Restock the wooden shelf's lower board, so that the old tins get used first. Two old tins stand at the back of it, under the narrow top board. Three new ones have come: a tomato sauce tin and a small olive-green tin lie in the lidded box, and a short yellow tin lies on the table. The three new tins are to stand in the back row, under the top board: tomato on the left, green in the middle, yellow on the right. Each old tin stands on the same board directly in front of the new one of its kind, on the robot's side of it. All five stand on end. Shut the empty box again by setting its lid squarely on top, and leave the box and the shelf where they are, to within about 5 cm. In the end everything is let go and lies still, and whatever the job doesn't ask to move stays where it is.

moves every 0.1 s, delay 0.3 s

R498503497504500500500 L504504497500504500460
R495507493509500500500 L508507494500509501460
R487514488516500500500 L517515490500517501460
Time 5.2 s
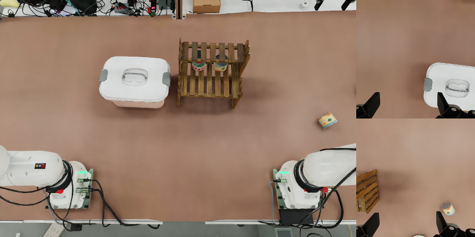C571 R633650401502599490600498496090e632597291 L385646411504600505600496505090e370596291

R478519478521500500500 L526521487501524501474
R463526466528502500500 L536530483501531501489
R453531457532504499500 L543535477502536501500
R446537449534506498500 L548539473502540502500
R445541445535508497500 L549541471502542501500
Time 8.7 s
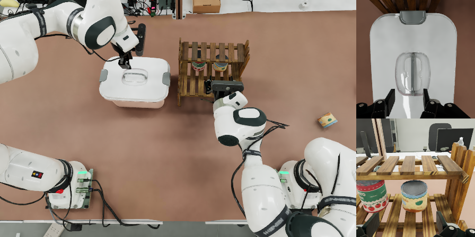C571 R547714377506536593600499494090e574651217 L445700385500600500493500400049e380597290

R500502498
R500502498
R500502498
R500502498
R500502498
R500502498
R500502498
R500502498
R500502498
R500507506499499500500 L500508501
R499511515499497500500 L501516502
R503520526499496500500 L501533502499501500500
R509528538500495500500 L501548501
R511526550501496499500 L502557502
R509520558503497498500 L504562502
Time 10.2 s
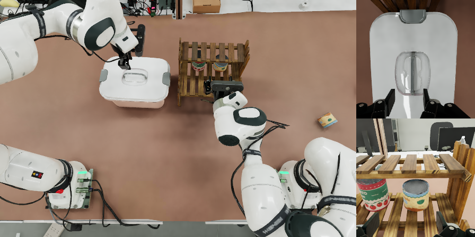C571 R546715377504538593600500496090e572651219 L444701384500600501493501400049e380597290

R505511561505498497500 L504552502
R501505560505498497500 L504540502
R500502551505498496500 L504523503
R501500543504498496500 L504511504
R501500528504498496500 L504505504
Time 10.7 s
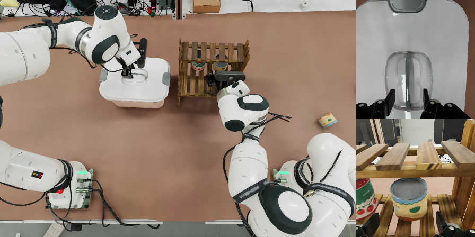C571 R550723392500541591600503498090e561656235 L444719383500600500492500400049e381598295

R501501516503498496500 L504503504
R501502508503498495500 L504503504500499500470
R501503505503498495500 L503503504500500500470
R501502505503498495500 L503503504500500500460
R502502505503498496500 L502502503499500499467
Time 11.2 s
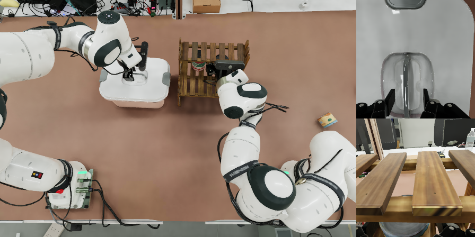C571 R550722404500540592600504498090e555659247 L444722383500600500492500400049e382599297

R502501505503498496486 L502501501500500499481
R502500505503499497486 L501500499500500500491
R502500504502499498460 L500492497500500500492
R501500503502500500460 L500484497500500500492
R501500500500500501460 L499470491500500500492
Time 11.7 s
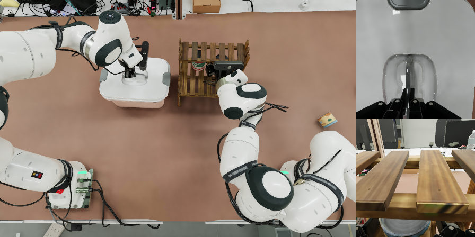C571 R550723404500539592600500500083e555661247 L445723384500600500492500400008e382600299

R503501498500501501460 L498457485
R503495495499501501460 L499451466
R504488493499501502460 L500450446
R504487478 L502458420499500500492
R504486462 L502467402
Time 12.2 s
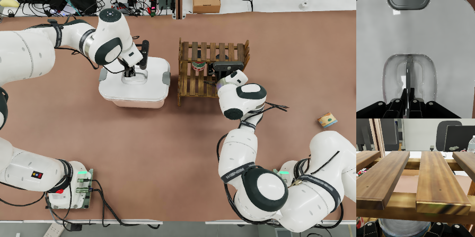C571 R550723405500537593600498501067e555665246 L445720384499600500492500400008e382599296

R504490443 L502477391500499501492
R507494430 L502482388
R510492425497503501490 L505492389
R513489426496504501490 L508499393
R513470437495506502490 L515515403
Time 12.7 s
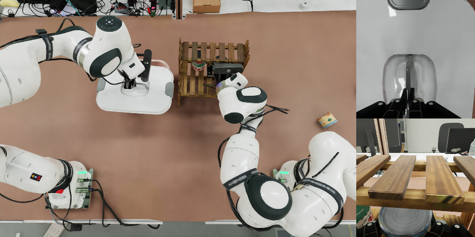C571 R548720399498535594600498503067e558664239 L450708360498600499491499400008e378595277

R514455447494507503490 L521528412500498498492
R512439461492508502490 L525547430500498497492
R512434472489508501490 L526562445500497497492
R515448493488507499490 L522576463499498497492
R516465513488506498490 L521586475497498498492
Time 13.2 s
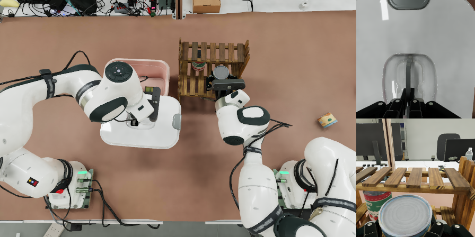C571 R544705379499528596600500501067e572658216 L458711323497600500491500400008e373595259

R517488538489505497490 L515584490497499499492
R516500558491505497490 L510578500496499500492
R517514567491504497490 L504561502495499500492
R516523570490503497490 L499545501496499500492
R516529557489502498490 L498524502
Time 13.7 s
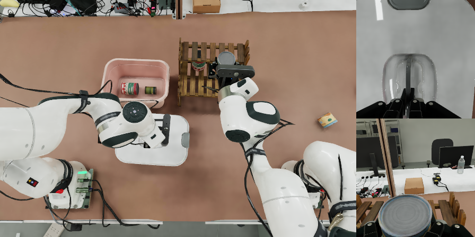C571 R545679378503529596600503496067e583641214 L467737311500600504491504400008e383595271

R515530541489502499490 L498508503
R510524521490501499490 L498498504
R505520506491500499490 L497494505
R502518497492499499490 L496494505
R502517495492499499490 L495495504
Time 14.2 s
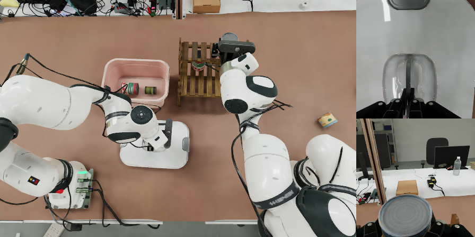C571 R551681400508530595600501491067e569639233 L467753310500600498492498400008e392600292

R504517496492499499490 L495495504
R505516496492500500490 L495495504
R505515496492500501490 L495495503
R505512497493501501490 L494497502
R505510497494501502490 L494498500
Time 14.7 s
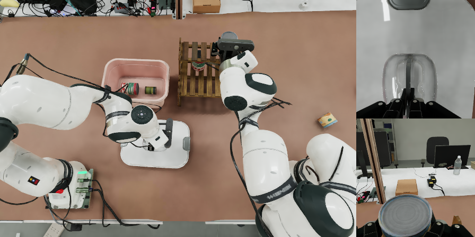C571 R551682402508531595600499492067e568638235 L468752310500600499492499400008e392600291

R504506498496501502490 L495500498
R502502498 L498500498
R502499498 L500501498
R501497498 L502501499
R501497499 L502501499
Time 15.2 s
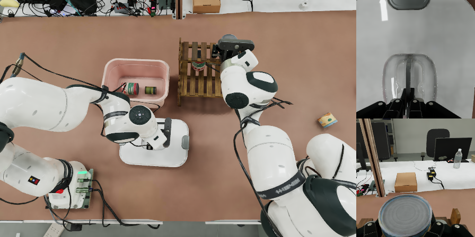C571 R552686401508538592600499492067e570633237 L466751311500600501492501400008e391599289

R501498499 L502501499
R502498500 L502501499
R502498501 L502501499
R502497501 L502501499
R501497501
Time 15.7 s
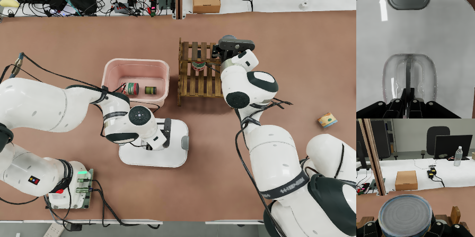C571 R551686401508539592600500492067e571631238 L466751311500600501492501400008e391599289

R501497501
R500497501
R500498501
R500498501
R500498501
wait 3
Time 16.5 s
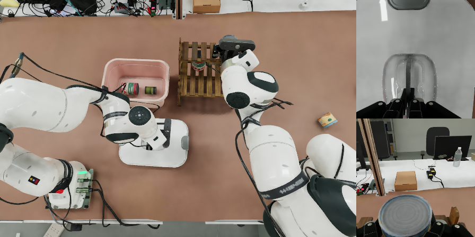C571 R552686401508538592600499492067e571631237 L466751311500600501492501400008e391599289

hold
hold
hold
hold
hold
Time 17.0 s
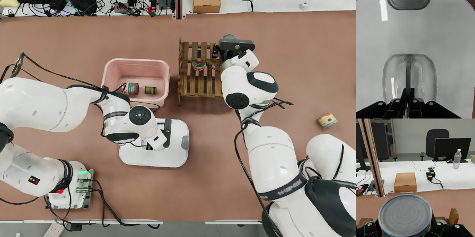C571 R552685401508537592600498492067e571632237 L467751311500600501492501400008e391599289

hold
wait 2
R499508505 L501499501
R499514509 L503500500
R499519509 L502505500
R500520508 L502511500
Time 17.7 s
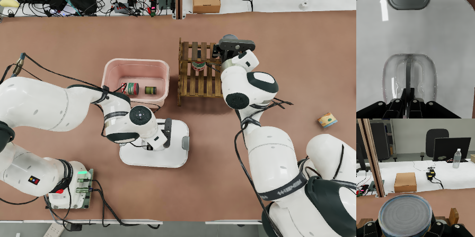C571 R552686401508537592600499491067e570633237 L467752311500600500492500400008e391599290

R499515505 L500515500
R498510502 L500518501
R497504501 L499517502
R497501501 L498515502
R497501501 L499510502
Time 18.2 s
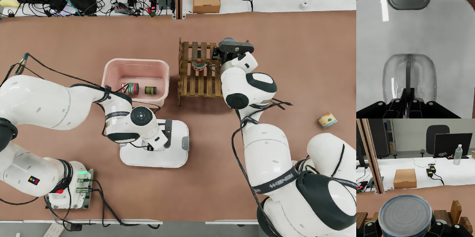C571 R553692402508539592600500491067e568634240 L467753311499600500493500400008e392600292

R498501501 L500506502
R498501501501500500524 L501502502
R498501501501500500524 L501501502
R500502500500500500524 L501501502501501499534
R502502500500500500517 L501501502501501499534
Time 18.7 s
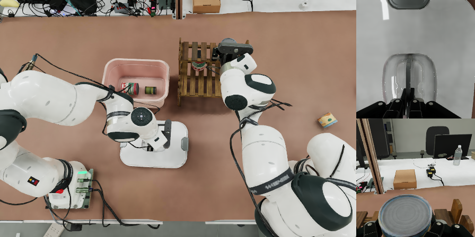C571 R552693402508538592600500491067e567636239 L466757311499600499493499400008e394602296

R503497492 L498501502501501499534
R503493485 L495501501501501499524
R502484472 L493492499500500500512
R501474460 L492483498
R506472452500504500500 L494468500500495498500
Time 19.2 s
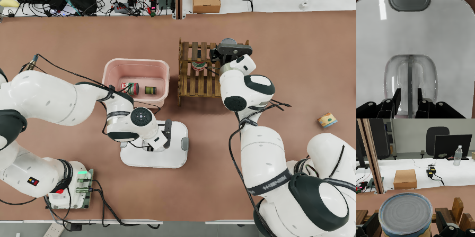C571 R552693402508537592600500491090e567637238 L467757311500600500493500400036e394602295

R512476448499507499500 L494455504501491496500
R527493448498515498500 L493448510503482493500
R541507451498521498500 L492447512505475490500
R552516454499527498500 L493448517507468488540
R557518456501530498500 L495450521509465486540
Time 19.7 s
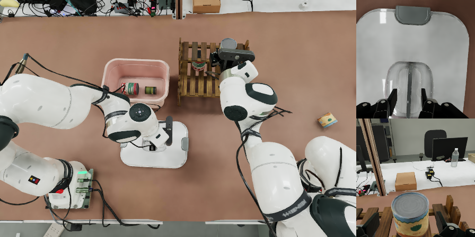C571 R551686390511536593599502488090e575636226 L471751311506600496501496400042e391600290

R561520456501532497500 L503451526511462484540
R563523454500533497500 L509452528512461484535
R563525454498534498500 L514455532513461484523
R561527455497534498500 L516458537513461485511
R559526455495535500500 L517463547515463487500
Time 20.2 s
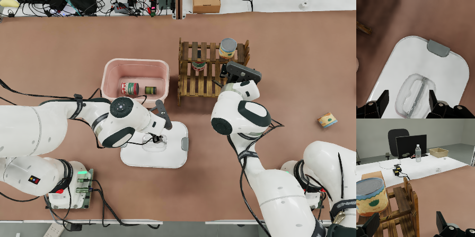C571 R568692374542537583589502454090e584640213 L476732318523597509541498409073e383595269

R557525454494535501500 L520467555517465489500
R558523455493535502500 L525472562518467491500
R559523456492535503500 L527478566520469493500
R559523456491535505500 L530485569522470495500
R559524455491535506500 L531491571525471497500
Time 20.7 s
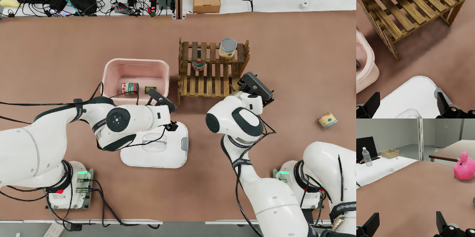C571 R592700357573537557560505420090e584644210 L488716330534587535578495437089e387598255

R558524455490535508500 L533498572528471499500
R559525454490535510500 L534504573530471500500
R560525454491536513500 L535511572531471501500
R561525453491536515500 L537515572532472502500
R561525455492536518500 L533519564530476503500
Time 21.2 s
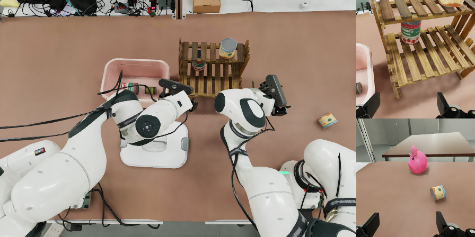C571 R615707344588543520519507402090e578644216 L505707350529573562594493465089e410614241

R561527456493535520500 L528522558527480504500
R559527457495535522500 L520525548521485504500
R557527458496535523500 L514527542517487503500
R555527461499534524500 L503521533511490502500
R553527465502533525500 L495515526506493502500
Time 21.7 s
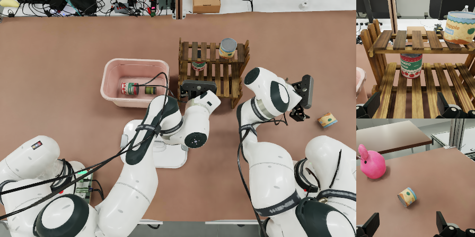C571 R640711332582555483474510404090e570642228 L522709368509548587600497491089e435650231

R551528469505532527500 L487508521503494502500e507516510
R548528472507531528500 L483505518501495502500e504506507
R545531477511529530500 L480504517501494502500
R542533482515528530500 L480506517500495502500
R538536490522525531500e557435572 L483506515500496502500
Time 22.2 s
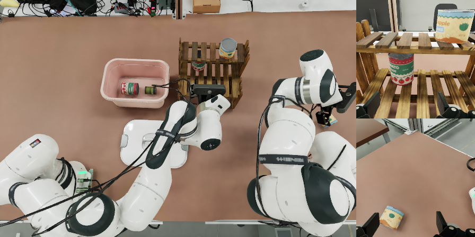C571 R666716322556573461433512426090e565633250 L529714373505538592600499495090e441667234

R535539496527522532500 L488505511501497502500
R523543509532514532500 L492505505
R512547519536508532500 L497504500e500498500
R493551533536499531500 L500503497e499496499
R479553541535492529500 L501502497
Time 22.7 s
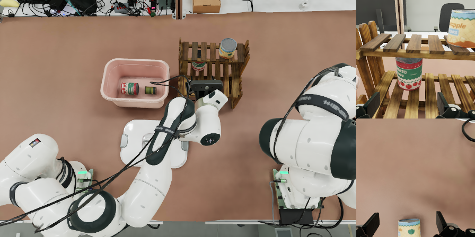C571 R688721318525594474410512459090e575619275 L524714378500538592600499501090e442667236

R469550540528488526500 L501500497
R463545537521486522500 L501499497
R459539530515486519500 L501498498
R458532528513486516500 L501499498
R464524521509488513500
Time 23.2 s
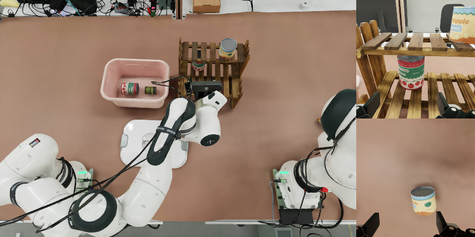C571 R694731329502598520407509466090e601601278 L524716378499537593600501501090e442668236

R471520514505490510500
R477517508502492509500
R479516506501493508500
R480515505501493508500
R479516505501493508500
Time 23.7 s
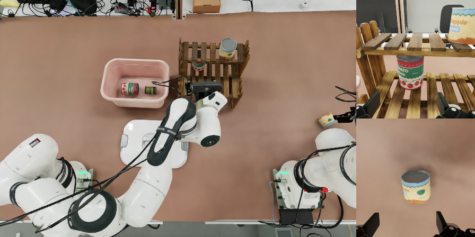C571 R688737336491594533409506460090e614596277 L524715377499536593600501501090e442667236

R480515504501494508500 L498502500
R483514502500496507500 L498502501
R488511501500497506500 L498501501
R492508500500499504500
R496504499
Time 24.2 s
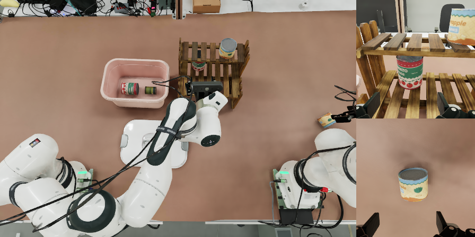C571 R686738338488593534411504456090e617596277 L524715377499537593600500501090e442666236

hold
hold
R501497499
R501497499
R501497499
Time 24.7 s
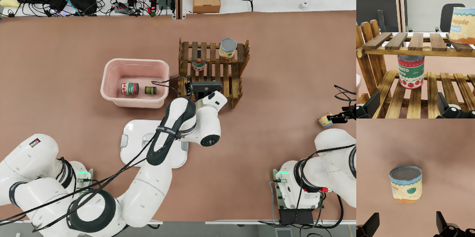C571 R683741338482592534411500454090e622595278 L524716377499537593600501501090e442666236

R500498499
R500498498
R500498498
R500498498
R500498498
R500498498
R499499498
R498500497
R498501497
R498502497
R499502498
